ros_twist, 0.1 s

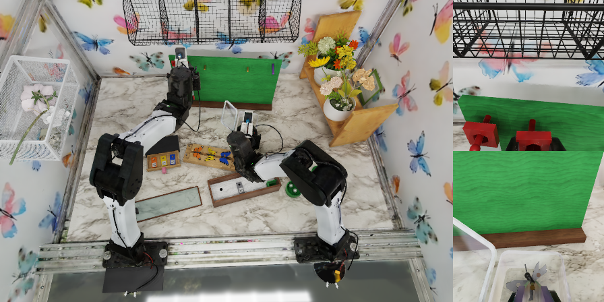R 435 -73 81, 95 -16 -27, -17 -99 -2, 22. L 577 140 235, 98 1 -18, 1 -100 0, 22. Camera -91 16 901, 45 -1 -89, -3 -100 0

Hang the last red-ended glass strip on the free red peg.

right_twist: {linear: {x: 0.000, y: 0.000, z: 0.000}, angular: {x: 0.00, y: 0.00, z: 0.00}}
right_gripper: {position: 0.018}
left_twist: {linear: {x: 0.001, y: 0.000, z: 0.004}, angular: {x: 0.00, y: 0.00, z: 0.00}}
left_gripper: {position: 0.017}
